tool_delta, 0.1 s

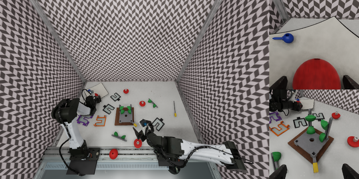R 25 613 195, -57 36 74, 78 -2 62, 81. L -425 761 533, -26 36 90, 97 8 25, 80. Camera 799, -1 77 63, 100 1 0

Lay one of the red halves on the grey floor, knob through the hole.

R500500500500500500499 L503501501499501501500
